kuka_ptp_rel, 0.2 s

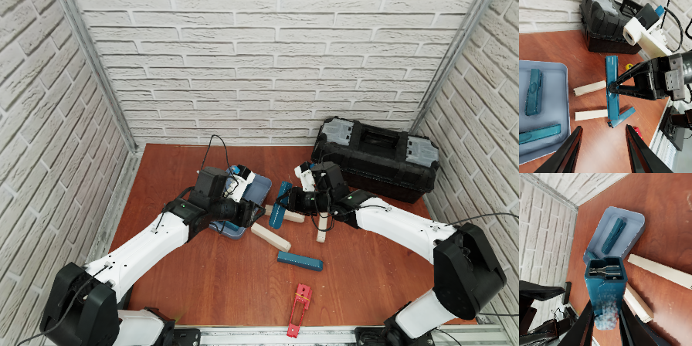R joints 32 90 60 -11 -21 39, 339 -24 174, 41 67 -62, 19 -72 -66, 30. L joints -28 75 54 -19 24 -9, 299 64 205, 42 -68 -60, -61 -70 37, 56. Camera -137 61 877, 64 -2 -77, -1 -100 1

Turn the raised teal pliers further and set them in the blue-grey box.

R: PTP_REL {A1 0.55, A2 -1.07, A3 -0.10, A4 -0.41, A5 -0.36, A6 0.16}
R: GRIP(0.0)
L: PTP_REL {A1 -0.39, A2 0.62, A3 0.03, A4 -0.19, A5 -0.39, A6 0.09}
L: GRIP(56.6)
